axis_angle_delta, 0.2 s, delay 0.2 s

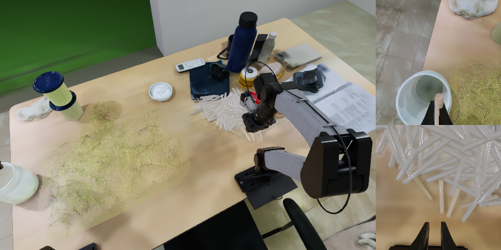R 155 -384 72, 14 4 -99, -7 -100 -5, 17. L 321 429 182, 55 15 -82, 26 -97 0, 7. Camera -107 -8 742, 48 -21 -85, -42 -91 -1

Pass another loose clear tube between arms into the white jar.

right position: -0.8 -0.7 -2.2; rotation: -0.91 0.34 0.22 2.3; gripper: 1.6
left position: 0.3 1.7 -1.1; rotation: -0.26 0.44 -0.86 1.5; gripper: 0.1
